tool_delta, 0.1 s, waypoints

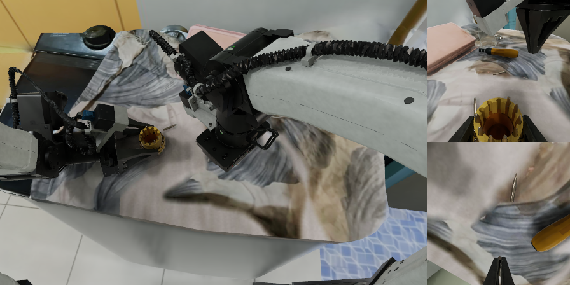R 39 498 203, 0 100 0, 72 0 69, 3. L -109 519 237, 95 21 22, 23 -1 -97, 49. Camera 546, 2 91 41, 100 -2 0

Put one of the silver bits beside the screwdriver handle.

R560529509501499500498 L500500500500500500494
